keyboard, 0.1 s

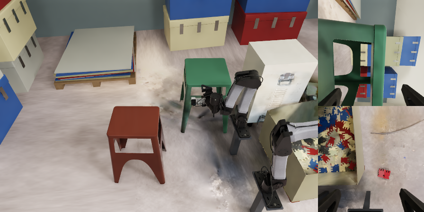R 784 875 585, 46 89 4, 5 2 -100, 92. L 247 1031 1235, -28 3 96, -6 -100 1, 92. Camera 1469, -3 68 73, 100 4 0

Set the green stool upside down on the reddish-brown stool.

-
